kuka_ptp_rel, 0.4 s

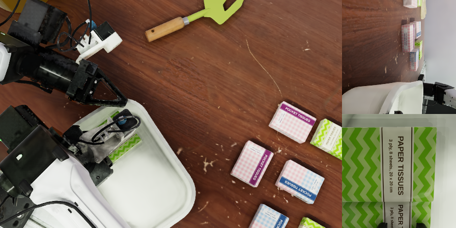R joints 75 140 123 -73 16 97, 158 141 36, 24 -10 -97, -37 -93 0, 22. L joints 2 95 36 -13 71 -13, 262 155 75, 12 -94 -32, -3 -33 94, 4. Camera 157 -6 760, 18 10 -98, 49 -87 0

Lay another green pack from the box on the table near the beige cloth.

R: PTP_REL {A1 0.87, A2 -8.28, A3 -13.74, A4 5.71, A5 -0.01, A6 0.54}
L: PTP_REL {A1 0.04, A2 -0.15, A3 0.03, A4 -0.33, A5 0.01, A6 0.17}
L: GRIP(4.0)
